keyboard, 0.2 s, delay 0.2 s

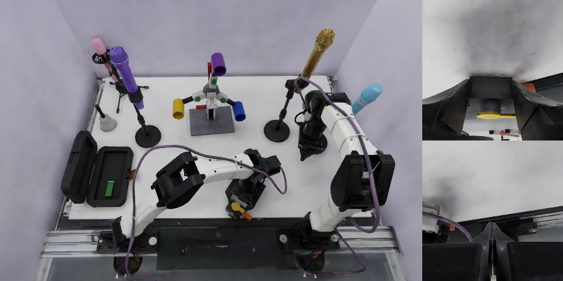R 307 797 410, 0 100 -1, 98 0 -22, 0. L 89 930 285, -5 100 -8, 85 0 -52, 60. Camera 948, -1 86 51, 100 1 0

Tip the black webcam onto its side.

L> r23 x40
